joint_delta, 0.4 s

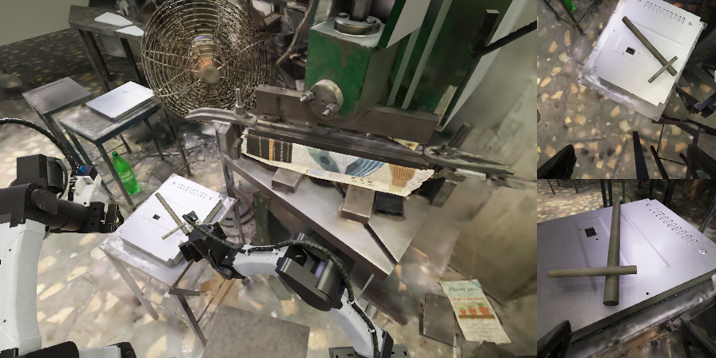R joints 59 128 84 15 20 10, 364 174 87, 72 53 -46, 60 -80 1, 93. L joints 12 77 99 -84 7 12, 276 348 308, 48 -2 -88, -4 -100 0, 93. Camera -122 -41 863, 68 -3 -73, -5 -100 -1

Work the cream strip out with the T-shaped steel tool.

R503508510522496491500
